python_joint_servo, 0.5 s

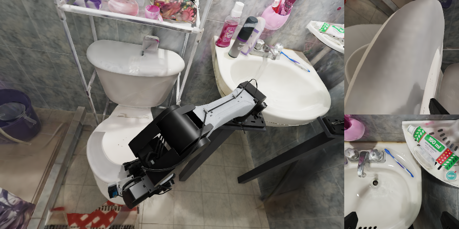R joints 15 77 99 -84 8 14, 276 -181 314, 47 -1 -88, -2 -100 0, 95. L joints 126 169 67 30 41 -2, -118 579 -267, 39 58 -71, 71 30 64, 62. Camera -314 519 449, 56 -14 -81, -1 -99 17
right.servo_j([0.266, 1.349, 1.728, -1.471, 0.135, 0.243])
right.gripper.move(0.095)
left.servo_j([2.204, 2.949, 1.173, 0.522, 0.721, -0.036])
left.gripper.move(0.062)

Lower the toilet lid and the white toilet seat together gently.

left.servo_j([2.251, 3.322, 1.705, 0.135, 0.770, 0.004])
left.gripper.move(0.082)
